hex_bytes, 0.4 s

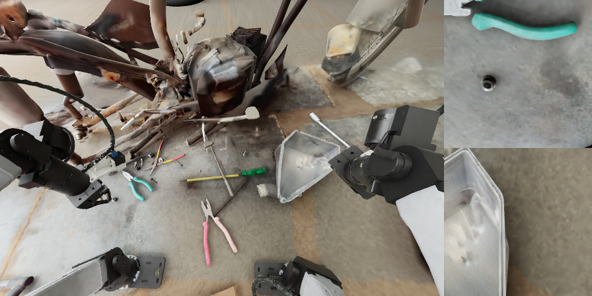R 325 383 154, 41 85 34, 52 8 -85, 34. L -357 440 112, -3 100 -2, 81 1 -59, 49. Camera 560, -2 86 52, 100 2 0

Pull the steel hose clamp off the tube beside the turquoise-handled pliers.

8008008008008008009EA6AE6628FD7FA8017FB874
